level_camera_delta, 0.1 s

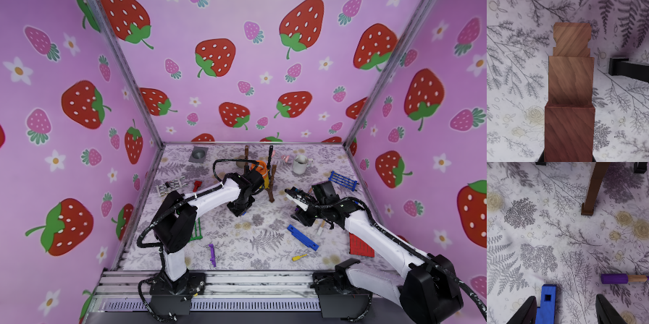R 216 765 366, -45 82 36, 63 0 78, 49. L -16 795 392, -2 99 14, 72 -8 69, 22. Camera 882, -1 77 64, 100 1 0

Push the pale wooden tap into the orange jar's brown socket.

R502491500503499495501 L482462530508521497478
